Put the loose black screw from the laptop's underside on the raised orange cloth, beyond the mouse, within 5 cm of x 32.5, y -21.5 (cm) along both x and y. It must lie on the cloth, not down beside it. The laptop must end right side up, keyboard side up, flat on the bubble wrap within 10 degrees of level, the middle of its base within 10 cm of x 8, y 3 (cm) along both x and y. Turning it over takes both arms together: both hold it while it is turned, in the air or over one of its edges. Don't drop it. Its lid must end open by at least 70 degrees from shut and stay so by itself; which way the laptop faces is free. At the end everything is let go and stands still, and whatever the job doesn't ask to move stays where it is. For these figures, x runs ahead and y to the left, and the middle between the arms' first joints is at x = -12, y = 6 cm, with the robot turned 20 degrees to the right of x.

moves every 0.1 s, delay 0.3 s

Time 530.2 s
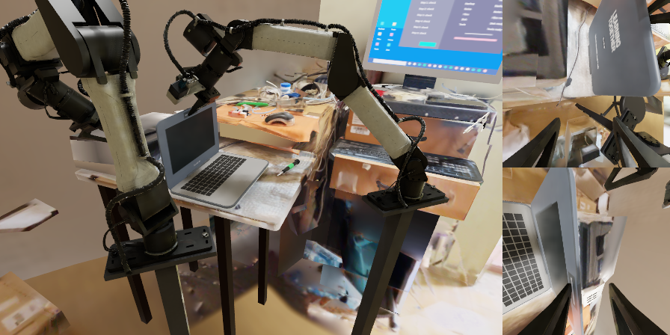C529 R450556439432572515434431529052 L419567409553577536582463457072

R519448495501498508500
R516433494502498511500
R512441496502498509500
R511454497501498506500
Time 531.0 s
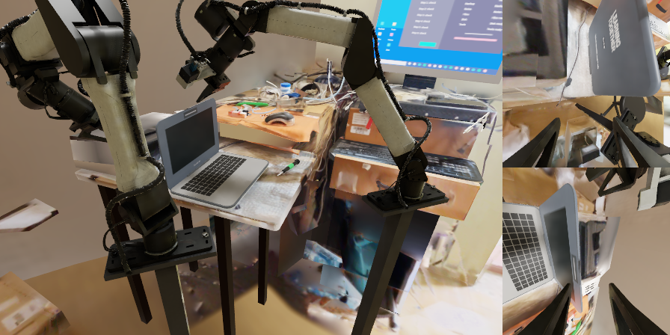C529 R458546437431570515435430529052 L419567409553577536582463457072

R501483500500498504500
R501483501500499504500
R501484500500498504500
R500488499500498503500
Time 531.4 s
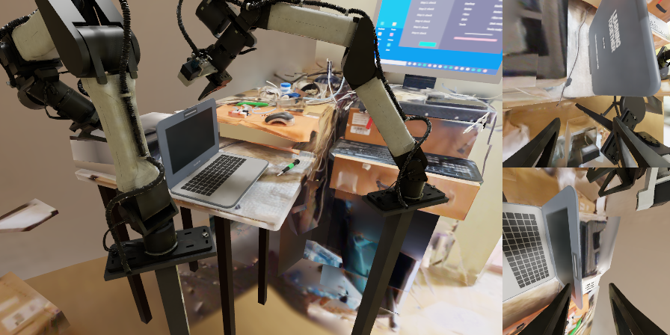C529 R459545437431571515434431529052 L419567409553577536582463457072

R501492499
R501493500
R501495500
R501497501
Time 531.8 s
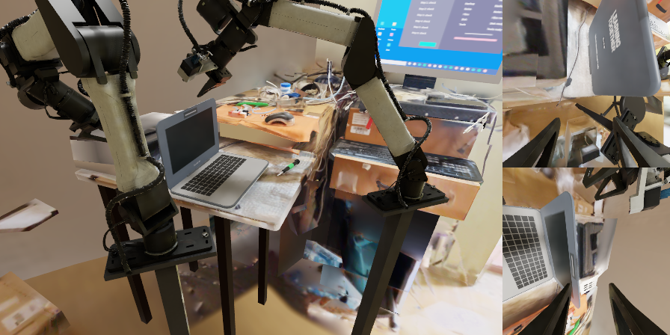C529 R458542436430570514435429528052 L419567409553577536582463457072

R501498501
hold
hold
hold
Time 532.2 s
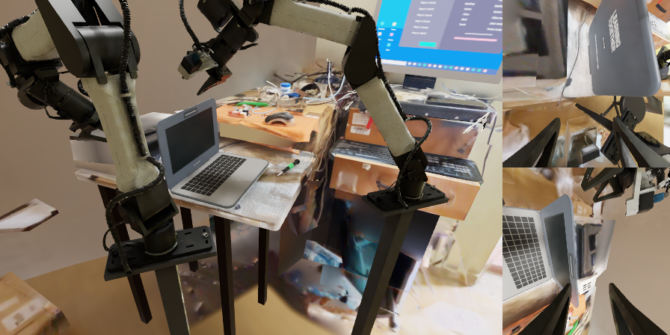C529 R458541436429569513436429528052 L419567409553577536582463457072

hold
hold
hold
hold
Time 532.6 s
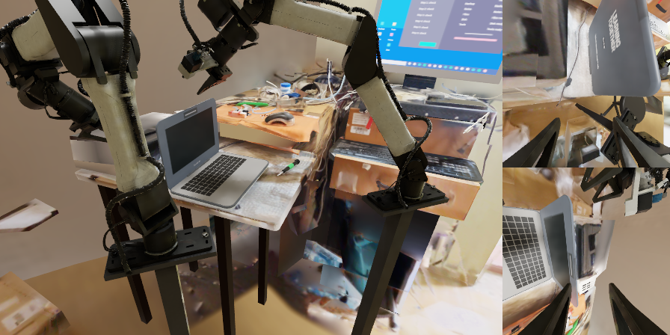C529 R459541435429569513436428528052 L419567409553577536582463457072

hold
hold
hold
hold
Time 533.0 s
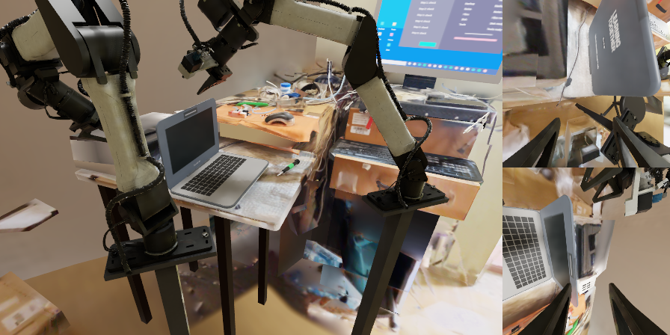C529 R459541435429569513436428528052 L419567409553577536582463457072

hold
hold
hold
hold
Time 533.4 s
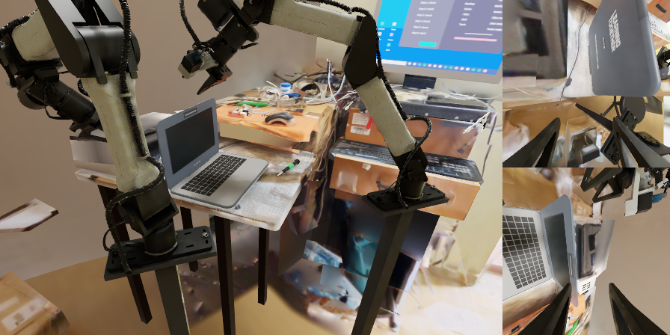C529 R459541435429569513436428528052 L419567409553577536582463457072

done
